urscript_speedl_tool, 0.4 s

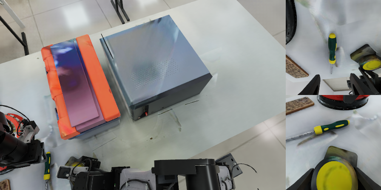R -255 686 -13, -82 55 16, 18 -1 98, 68. L -372 615 21, 5 97 -23, 98 0 21, 53. Camera 713, 0 91 41, 100 0 0

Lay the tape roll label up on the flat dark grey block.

speedl(in_tool([0.052, 0.002, -0.074, 0.00, -0.09, -0.01]), a=5) # right
rq_move(11) # right
speedl(in_tool([0.000, 0.000, 0.000, 0.00, 0.00, 0.00]), a=5) # left
rq_move(104) # left
